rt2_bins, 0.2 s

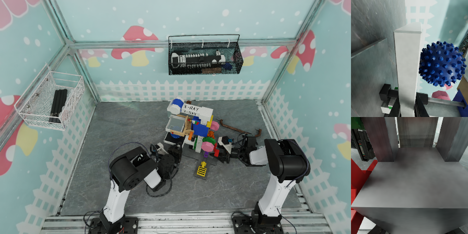R 342 -160 54, 33 89 -30, 94 -35 0, 58. L 357 19 77, 91 -39 -16, 14 -6 99, 19. Camera -121 48 892, 63 -1 -77, -1 -100 0

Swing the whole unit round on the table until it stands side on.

0 126 132 128 129 128 132 210 123 133 129 128 127 133 238
